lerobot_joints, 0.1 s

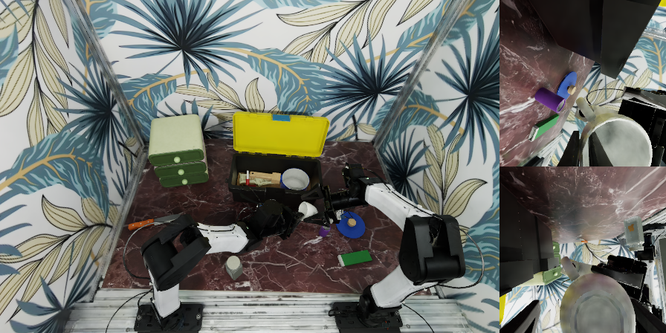R joints 4 94 61 -47 -62 106, 297 -138 158, 2 88 -47, -99 7 9, 84. L joints -54 105 52 30 8 -103, 278 -118 131, 41 -82 -39, 45 -20 87, 8. Camera -102 68 904, 61 -2 -79, -1 -100 1
{"right_j1.pos": 3.7, "right_j2.pos": 93.9, "right_j3.pos": 61.5, "right_j4.pos": -47.0, "right_j5.pos": -61.8, "right_j6.pos": 106.4, "right_grip.pos": 95, "left_j1.pos": -53.6, "left_j2.pos": 104.6, "left_j3.pos": 52.0, "left_j4.pos": 29.8, "left_j5.pos": 7.9, "left_j6.pos": -103.5, "left_grip.pos": 9}

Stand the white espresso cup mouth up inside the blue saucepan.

{"right_j1.pos": 3.6, "right_j2.pos": 94.1, "right_j3.pos": 61.9, "right_j4.pos": -48.6, "right_j5.pos": -61.9, "right_j6.pos": 105.0, "right_grip.pos": 95, "left_j1.pos": -53.2, "left_j2.pos": 104.6, "left_j3.pos": 52.2, "left_j4.pos": 29.9, "left_j5.pos": 7.3, "left_j6.pos": -104.1, "left_grip.pos": 0}
